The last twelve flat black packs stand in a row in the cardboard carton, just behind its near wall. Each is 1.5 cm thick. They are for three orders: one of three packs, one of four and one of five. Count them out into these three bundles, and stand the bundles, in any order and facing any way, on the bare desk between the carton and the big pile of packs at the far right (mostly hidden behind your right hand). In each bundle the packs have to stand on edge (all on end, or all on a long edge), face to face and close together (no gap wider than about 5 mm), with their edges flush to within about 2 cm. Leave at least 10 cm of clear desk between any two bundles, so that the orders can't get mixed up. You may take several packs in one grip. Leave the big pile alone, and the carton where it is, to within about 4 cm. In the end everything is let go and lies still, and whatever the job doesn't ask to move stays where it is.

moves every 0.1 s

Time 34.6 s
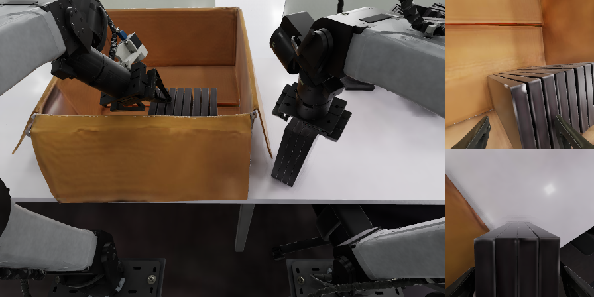C552 R547600338522592532583500444088 L467595351548582531588455484071

L502495502
L502495502
L502495501
L502495501
L502495501
L502496501
L502496500
L502496500
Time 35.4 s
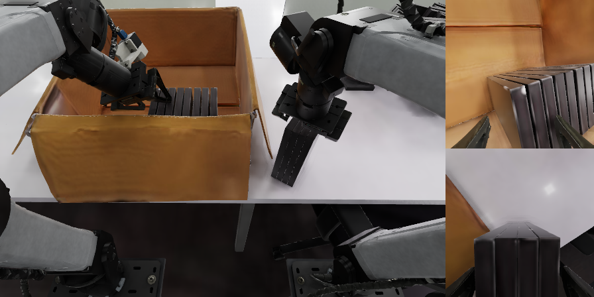C552 R547600338522592532583500444088 L467595351548582532588455483071

L501496500
L501497500
L500498500
hold
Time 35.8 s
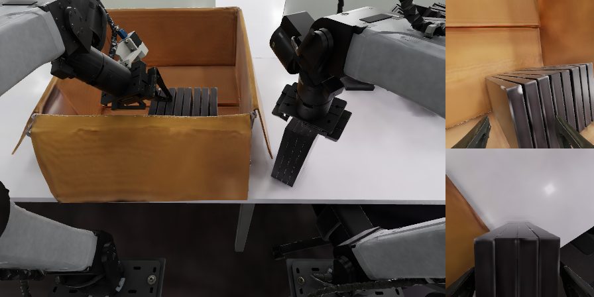C552 R547600338522592532583500444088 L467594351549581532587454482071

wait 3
L503501501
L507504501
L506503500
L506506499
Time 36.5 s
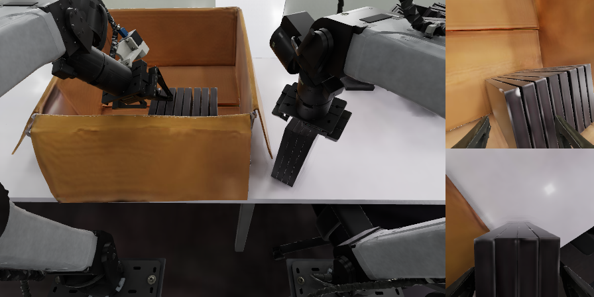C552 R547600338522592532583500444088 L468594352549581533587455481071

L506508499
L506510499
L506511500
L504510501
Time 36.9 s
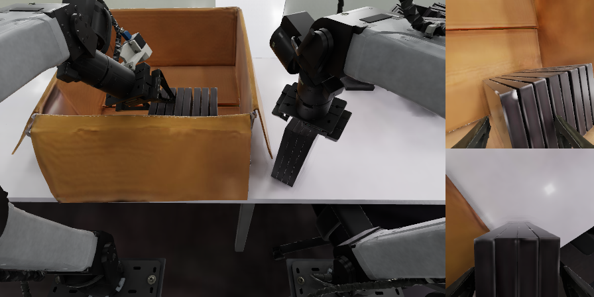C552 R547600338522592532583500444088 L469595352550580533587454480071

L502510501
L501510501
L500510501
L500509501498499502500
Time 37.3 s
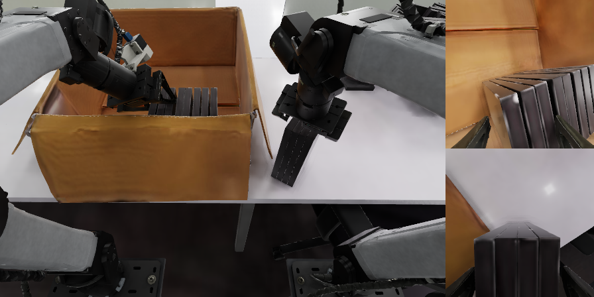C552 R547600338522592532583500444088 L469596352550580534587454480071

L500509500498499502500
L500509500497498501500
L500509499497498501500
L500509499497498501500
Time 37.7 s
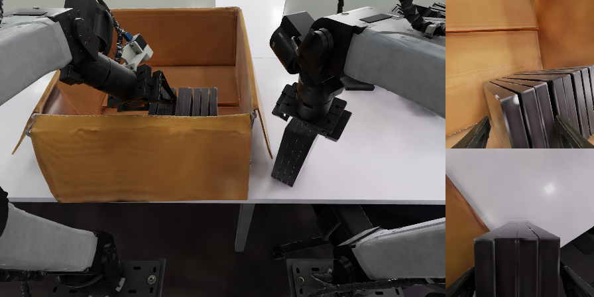C552 R547600338522592532583500444088 L469596352550580534587454480071

L500509499497499502500
L500507499497499502500
L500505500
L500505500
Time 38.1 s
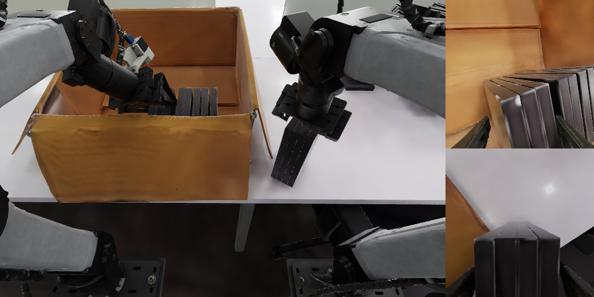C552 R547600338522592532583500444088 L469598352549581533587455481071

L500503500
hold
hold
hold
hold
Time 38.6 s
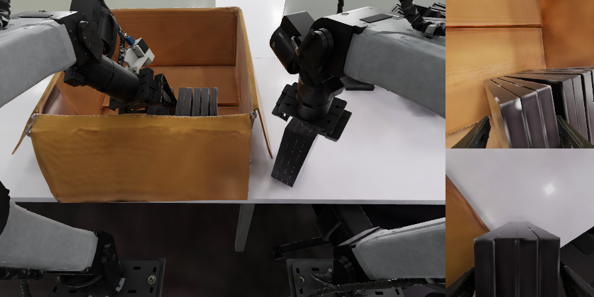C552 R547600338522592532583500444088 L469598352548581533588456482071

R499500501500500500477 L499500500500499503500
R498500501500500500477 L498501500500497507500
R499500501500500500482 L497501501500495511495
R501499500500500500493 L494500502500493513495
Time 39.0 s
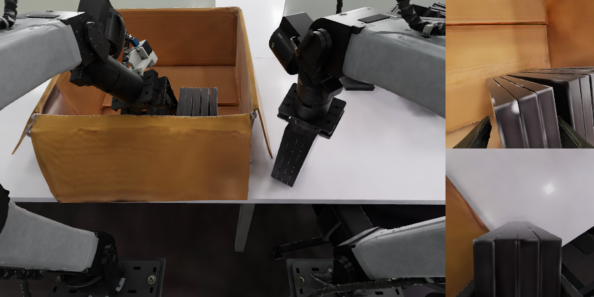C552 R547601338522592531583499444063 L470600352544584532590460483069

R501498500501500500460 L492498503501492515495
R500498500501500500460 L490496505502491516500
R505490500501500501460 L490494506503491516500
R511483500501500500460 L489493506503491516500
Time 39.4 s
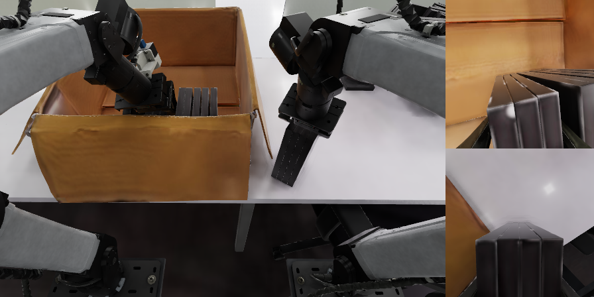C552 R547601338522592531583499444059 L469601352529590533596474488065

R526479502501500501460 L489493506502491517500
R538477504 L490493506502491517500
R551480506504498502490 L490494506502491516500
R558484506505496501490 L489495504502491515500
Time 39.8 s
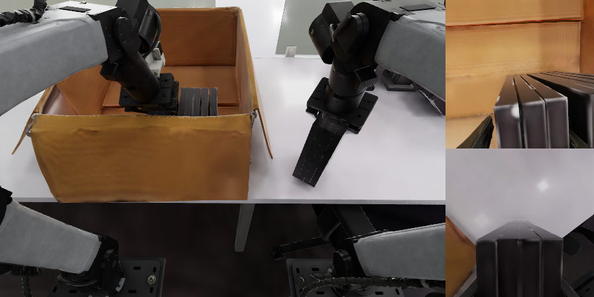C552 R563598338525593526578497438058 L468601352511593535599491493065

R561488507505493501490 L492494504502492512489
R561492509505491501490 L496493504502493509489
R559491511504490501490 L499493505502495505485
R557488514505489500490 L500493504502496503490
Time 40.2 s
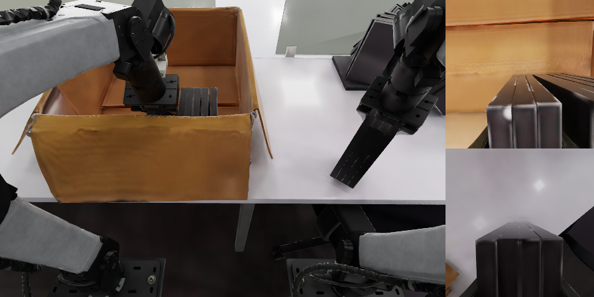C552 R586597336525594523575496435058 L469602353502594535600498497048

R550490518506489500490 L499493504502497502460
R545489522508489499490 L498493503502498502460
R532493522509490499490 L497482504502498502460
R522497521509491498490 L496471505503498502460
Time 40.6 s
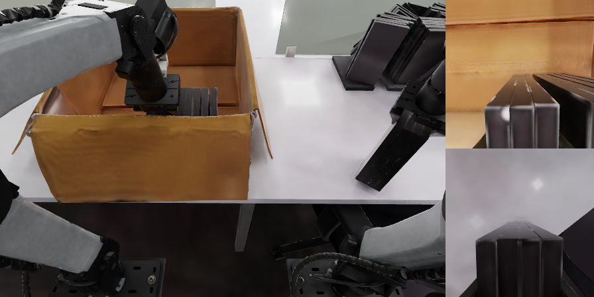C552 R601599336523595522577496437058 L469601353501594534600500498044

R511497519509492498490 L496452510505499502460
R504497518508493498490 L496439515508500502490
R501498515507495499490 L494430524512502503490
R500500512506496499490 L491429529515504505490
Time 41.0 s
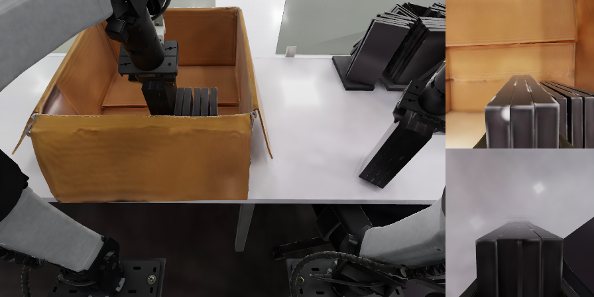C552 R603600338523594525579497439058 L470586357502591541600499498044

R500500512506497500490 L492433534518506506490
R500500512506497500490 L493437538521507506490
R500500512506497500490 L503438534523510504490
R500501512506497500490 L515437531525512502490
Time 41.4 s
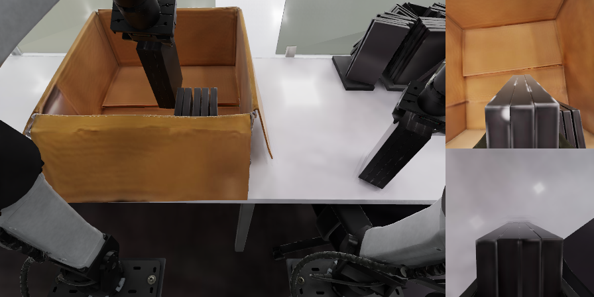C552 R603600338523594525580496440058 L471567368503583556599503490044

R500502511506497500490 L532433517524514499490
R500503511506497500490 L547431505522515496490
R500503511506497500490 L558434489518515494490
R500504512506498500490 L560441479514514493490
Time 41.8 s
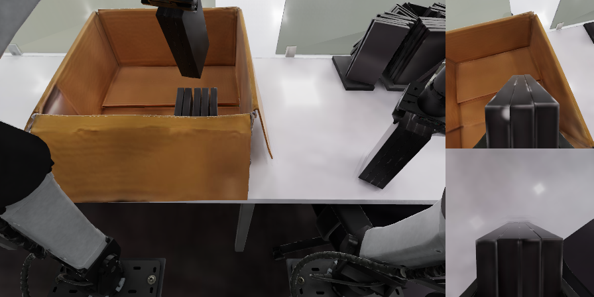C552 R603600337523594526580497440058 L484552369515573567597502476044

R500504512506498500490 L558452471509511492490
R501504512506498500490 L556459469506509492490
R501503512505498500490 L557467468504508492490
R501503513505498500490 L558473468503507491490
